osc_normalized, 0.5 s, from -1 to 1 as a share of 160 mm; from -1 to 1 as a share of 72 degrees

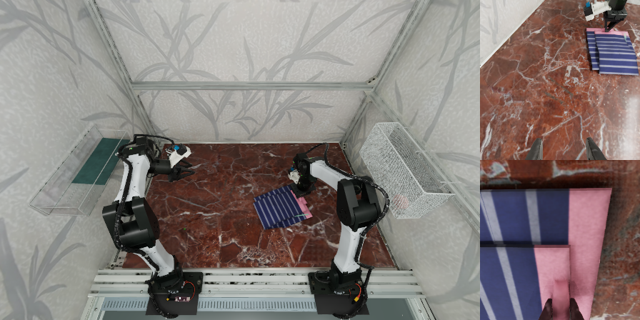R 358 -224 33, -1 0 -100, 34 -94 0, 12. L 370 263 240, 32 -77 -55, -92 -40 2, 35. Camera -114 49 887, 63 1 -77, 1 -100 -1

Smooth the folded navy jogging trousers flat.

[0.050, -0.038, 0.040, 0.003, -0.009, -0.015, 1.00, 0.000, 0.000, 0.000, 0.000, 0.000, 0.000, 0.22]
